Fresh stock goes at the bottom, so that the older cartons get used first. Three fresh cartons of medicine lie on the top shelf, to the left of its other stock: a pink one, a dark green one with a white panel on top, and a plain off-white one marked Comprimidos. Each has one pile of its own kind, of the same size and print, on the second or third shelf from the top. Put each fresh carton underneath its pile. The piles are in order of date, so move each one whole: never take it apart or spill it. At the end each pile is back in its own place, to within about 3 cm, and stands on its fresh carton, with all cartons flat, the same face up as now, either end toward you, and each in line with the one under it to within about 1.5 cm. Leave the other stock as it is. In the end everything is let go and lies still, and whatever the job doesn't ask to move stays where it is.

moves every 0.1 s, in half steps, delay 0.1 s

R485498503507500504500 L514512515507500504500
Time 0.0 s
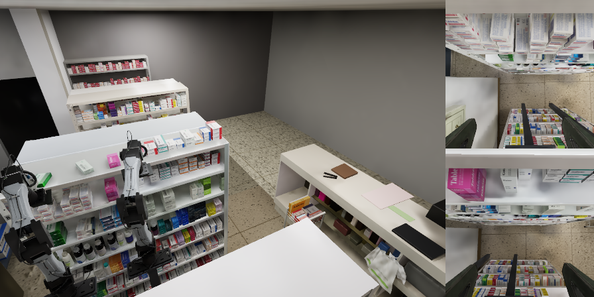C530 R391681490477587544589500546092 L295683442480588543590499543092

R469494505516498509500 L531526531513500510500
R443488507530498517500 L557542549524500514500
R429478503538498522500 L576544557536496518500
R422474499541500526500 L583552561538492517500
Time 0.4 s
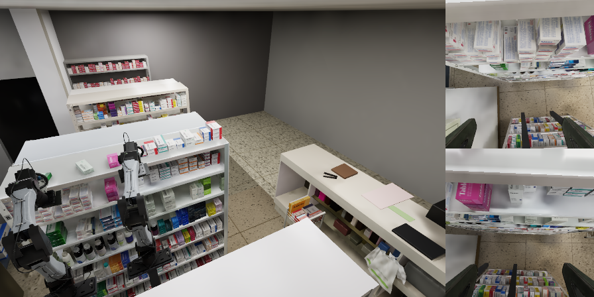C530 R383681492470580553587499550092 L302690451478582552593500538092

R424478500540502527500 L578560561539486516500
R427482507538506526500 L569566560538482515500
R430482510536506525500 L566568558538480515500
R437472533528508520500 L560564560538480517500
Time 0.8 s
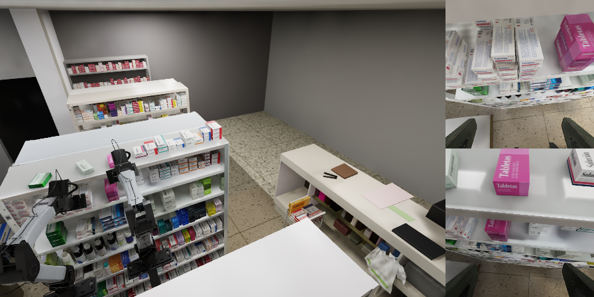C530 R367677494456558569584499555092 L319701466474565572594501534092

R446462554519508515500 L558562561540480518500
R460464562511508509500 L555570561537482519500
R467458557506506506500 L556578560532482521500
R484448532509504508500 L554578559529484521500
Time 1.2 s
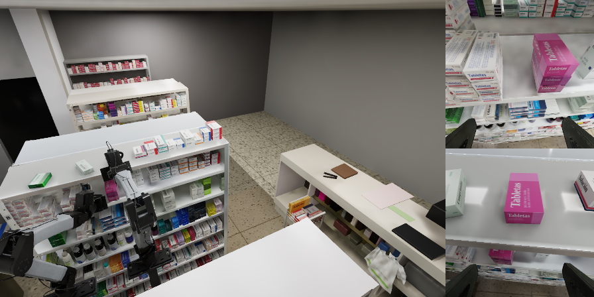C530 R357677502455550574585499553092 L334711480469540586594497535092

R494446515510504510500 L555576557528484523500
R500456507509504508500 L541566542519486523500
R501458505509504508500 L528556528510488522500
R501460505508504507500 L507528511504490516500
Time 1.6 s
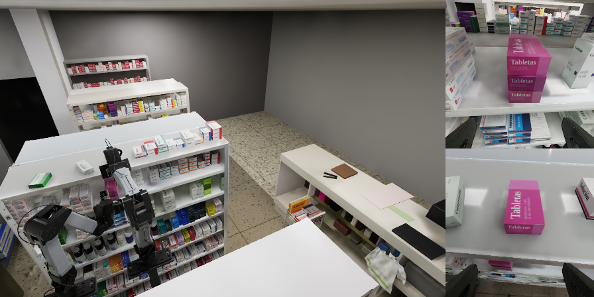C530 R356675504455550574585499553092 L345722491464520591593496537092

R500462504508502507500 L501510503500492512500
R500468504506502506500 L497492501502494508500
R501484503 L501490503502496504500
R501494503 L501492503
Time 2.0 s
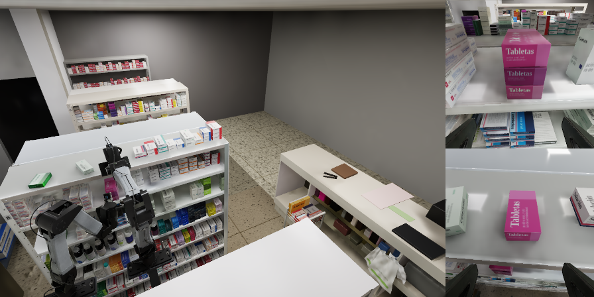C530 R356671505454546576585499552092 L345725492460517590592501540092

L503494502
L502494504
L502494504
L501494505
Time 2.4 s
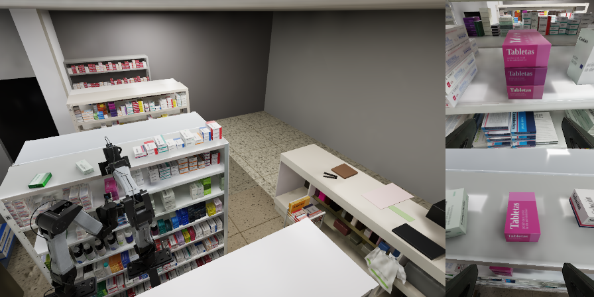C530 R356671505454546576585499552092 L345725491459517590591502541092

L503494506
L504494505
L502496504
hold
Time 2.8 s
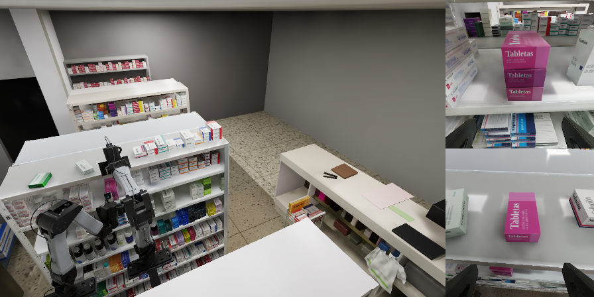C530 R356670505454546576585499552092 L346725492459516590591502541092

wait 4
R492506514 L494498519
R486510529500502500500 L488496541
R478522547 L480498563502500501500
R474530557 L472500574
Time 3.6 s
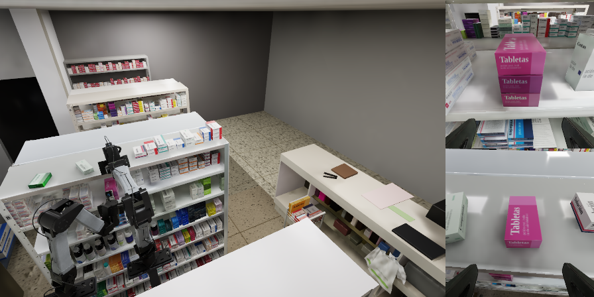C530 R354671508454545577586500552092 L346724496459516590591502542092

R477530556 L471504571
R477530552 L473504567
R477524544 L478512554
R478524543 L481520545
